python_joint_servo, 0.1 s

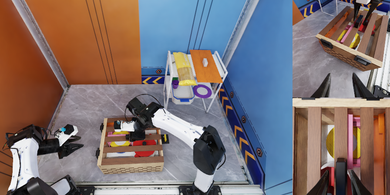R joints 47 101 87 -57 -19 -42, 230 25 168, -2 44 -90, 100 4 0, 40. L joints 33 62 51 -84 54 96, 185 264 201, 41 -70 -58, -87 -50 0, 40. Camera -140 -52 891, 65 0 -76, -1 -100 -1
right.servo_j([0.828, 1.761, 1.527, -1.002, -0.333, -0.731])
right.gripper.move(0.040)
left.servo_j([0.582, 1.081, 0.883, -1.467, 0.943, 1.680])
left.gripper.move(0.040)

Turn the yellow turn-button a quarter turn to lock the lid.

right.servo_j([0.827, 1.724, 1.540, -1.008, -0.336, -0.740])
